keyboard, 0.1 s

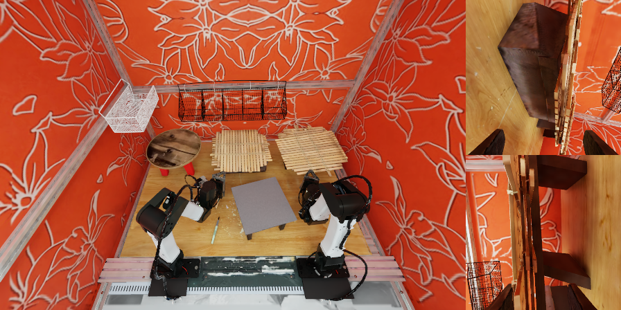R 366 804 556, 30 9 95, -4 100 -8, 47. L -76 807 544, 33 28 90, 9 -96 27, 72. Camera 909, -2 75 66, 100 3 0

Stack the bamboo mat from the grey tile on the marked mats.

R> d2 f1 w8 x1
